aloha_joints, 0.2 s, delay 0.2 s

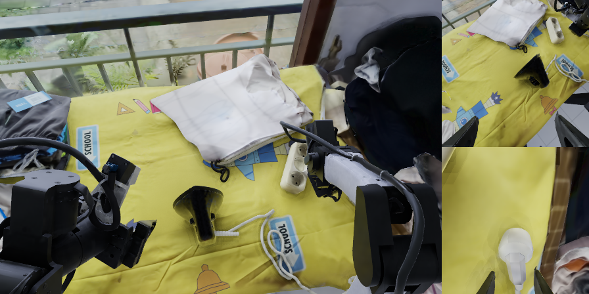R joints -6 104 58 -31 30 -18, 339 -349 28, 16 -51 -85, 10 -85 53, 38. L joints -20 59 77 -68 11 13, 226 116 297, 53 -40 -75, -60 -80 0, 82. Camera 3 -1 854, 50 -7 -86, -15 -99 0
[-0.348, 1.032, 1.344, -1.188, 0.198, 0.226, 0.90, -0.108, 1.813, 1.016, -0.539, 0.519, -0.310, 0.42]

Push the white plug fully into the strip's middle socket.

[-0.348, 1.032, 1.344, -1.188, 0.198, 0.226, 0.91, -0.108, 1.818, 1.018, -0.536, 0.515, -0.310, 0.41]
